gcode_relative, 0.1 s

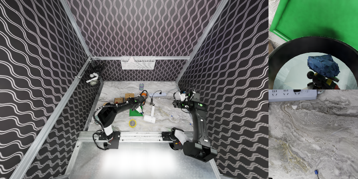R 239 -346 227, 57 1 -82, 1 -100 -1, 93. L 298 56 82, 49 3 -87, -57 76 -29, 70. Camera -126 58 887, 63 1 -78, 1 -100 -1

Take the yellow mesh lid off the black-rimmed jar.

T1 G91 G1 X0.2 Y-0.4 Z-0.5 A0.0 B0.0 C0.0 S93.2
T2 G91 G1 X1.6 Y1.3 Z1.3 A1.5 B-1.5 C0.0 S59.7
